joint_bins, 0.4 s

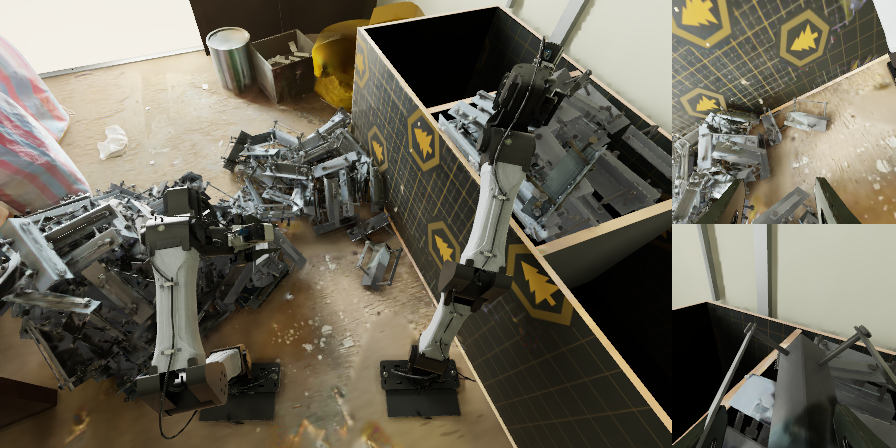R joints -17 108 140 -37 25 0, 463 -442 530, 75 -66 -8, -66 -75 4, 71. L joints 10 68 82 -85 64 98, 217 117 339, 30 -86 -41, -90 -11 -42, 47. Camera -166 0 964, 56 -2 -83, -2 -100 1

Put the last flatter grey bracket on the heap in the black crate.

134 134 143 144 134 121 199 128 128 128 128 128 128 129
